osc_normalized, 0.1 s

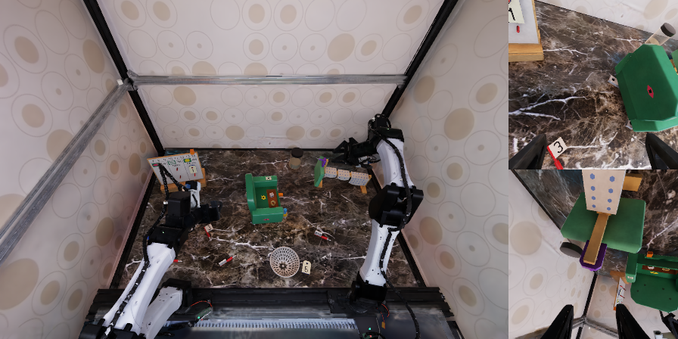R 505 -291 213, 36 60 -71, -93 24 -27, 39. L 287 228 175, 74 -31 -60, -12 -93 34, 95. Camera -123 63 884, 64 -1 -77, -1 -100 1

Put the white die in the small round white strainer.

[-0.020, 0.041, -0.010, -0.081, -0.082, 0.148, 0.48, 0.000, 0.000, 0.000, 0.000, 0.000, 0.000, -1.00]
